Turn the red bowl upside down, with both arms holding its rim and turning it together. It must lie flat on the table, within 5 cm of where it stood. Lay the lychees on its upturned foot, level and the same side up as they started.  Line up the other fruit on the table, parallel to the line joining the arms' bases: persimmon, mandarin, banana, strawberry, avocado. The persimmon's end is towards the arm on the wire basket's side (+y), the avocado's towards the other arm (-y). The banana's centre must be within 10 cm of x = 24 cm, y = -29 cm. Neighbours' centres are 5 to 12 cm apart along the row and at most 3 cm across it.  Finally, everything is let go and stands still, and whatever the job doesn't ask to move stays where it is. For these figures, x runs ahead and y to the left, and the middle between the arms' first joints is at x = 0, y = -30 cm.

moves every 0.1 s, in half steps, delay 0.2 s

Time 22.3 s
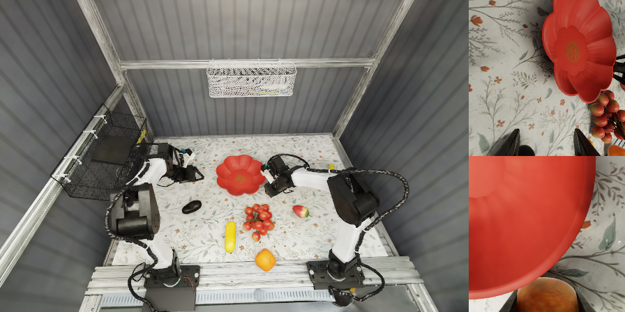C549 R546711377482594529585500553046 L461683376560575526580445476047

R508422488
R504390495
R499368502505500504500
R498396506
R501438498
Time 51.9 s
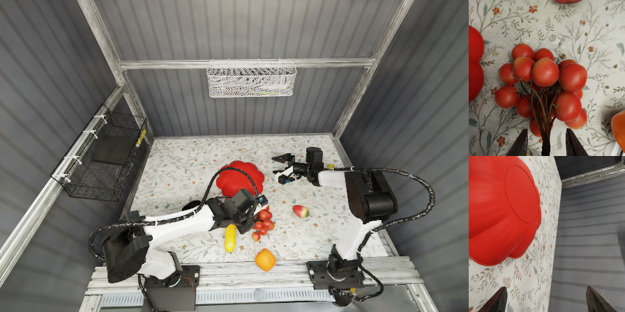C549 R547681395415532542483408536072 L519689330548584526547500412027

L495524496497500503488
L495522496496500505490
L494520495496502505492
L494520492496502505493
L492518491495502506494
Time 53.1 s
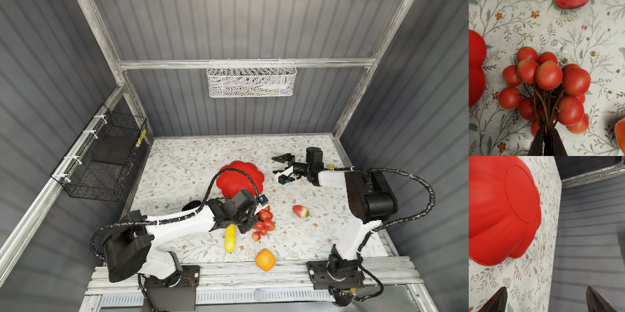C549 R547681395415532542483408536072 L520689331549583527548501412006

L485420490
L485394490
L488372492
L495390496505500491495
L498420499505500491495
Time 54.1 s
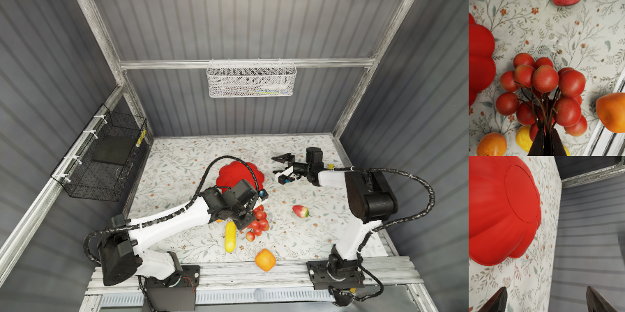C549 R547681395415532542483408536072 L516676328542588522548499412005

L509464505506500490495
L505478504505500494495
L503494503
hold
hold
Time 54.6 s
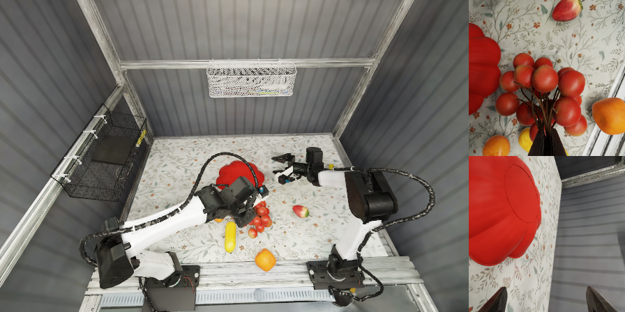C549 R547681395415532542483408536072 L517670329546585525548500412005

hold
L495492530500492500496
L490480557500482500495
L490482557500484500495
L485488566499480502496
L478498568496478505496
L476496582496474505496
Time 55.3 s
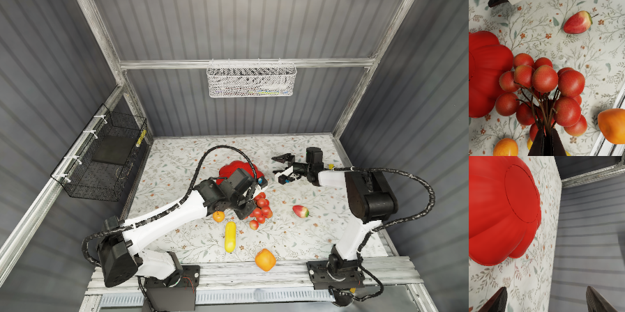C549 R547681395415532542483408536072 L517666337547583530554500416005

L475498590496470505496
L473502588496470505496
L475506587496470505496
L472510590496468505496
L472510590496468505496
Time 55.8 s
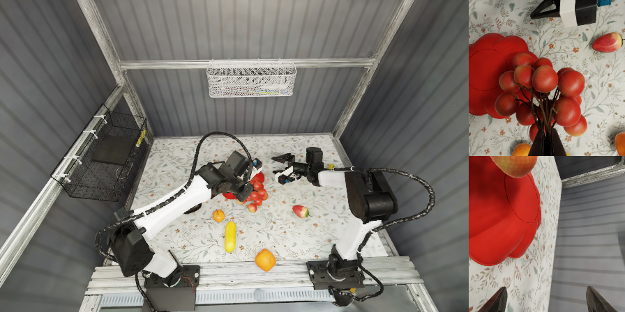C549 R547681395415532542483408536072 L514663352542583537566500425005

L471512591495466503496
L469516593495466503496
L469522593495466503496
L470524586496468505496
L474524557495476506496
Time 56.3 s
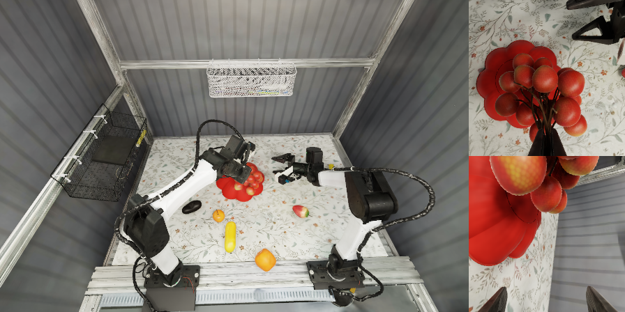C549 R547681395415532542483408536072 L511662370535583544579499439005

L480536538496484505496
L483546525496488505496
L486554525496490505496
L486562525496490505496
L485562524495490506496
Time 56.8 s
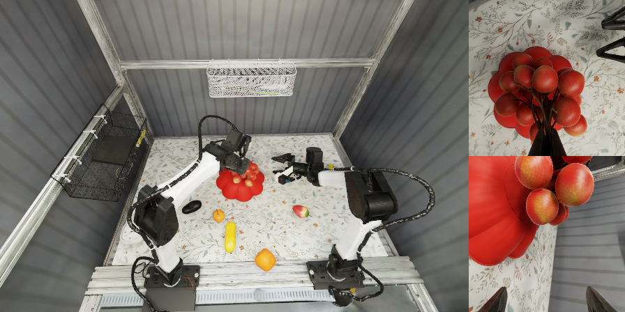C549 R547681395415532542483408536072 L509664380530583547585499448005

L486550519496492505496
L486544517497492503496
L487544512497494503496
L486548509496494505496
L485548508496494505496
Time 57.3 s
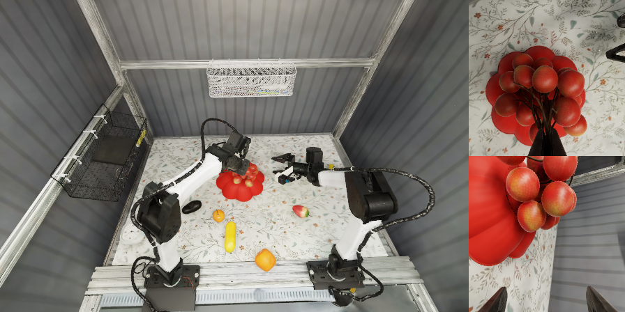C549 R547681395415532542483408536072 L510669382529583547586499449005

L485548508496494505496
L485544508496494505496
L485538508496494505496
L485532508496494505496
L485534508496494505496
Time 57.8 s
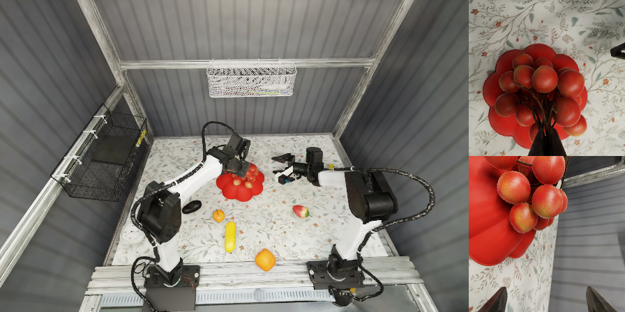C549 R547681395415532542483408536072 L510672382529583547586499450005

L485534505495494506496
L485534505495494506496
L486530504495496506496
L487524499496496505496
L487522497493498505496
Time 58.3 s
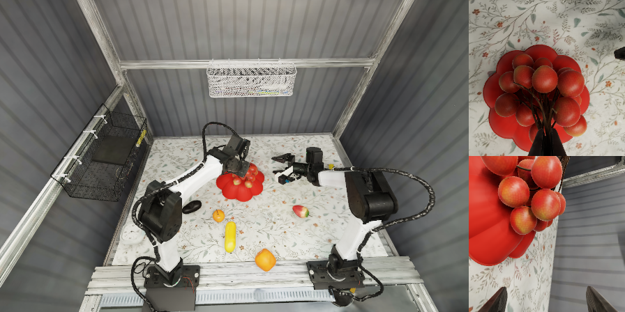C549 R547681395415532542483408536072 L509674384528583548587499451005

L488520495493498505496
L490518494493498505496
L491516492493498505496
L491516492493500505496
L491514492493500505496
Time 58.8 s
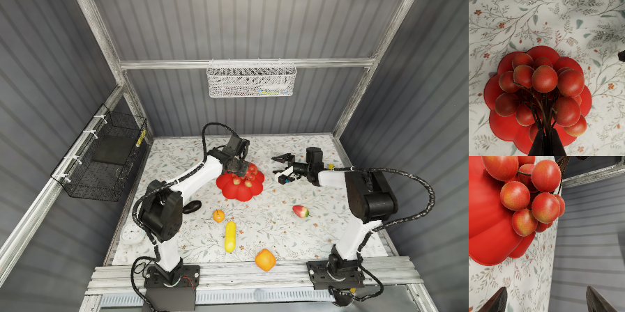C549 R547681395415532542483408536072 L509674384528583549587499451005

L491514492493500505496
L494512492496500505496
L495508493
L494506495
L495504496
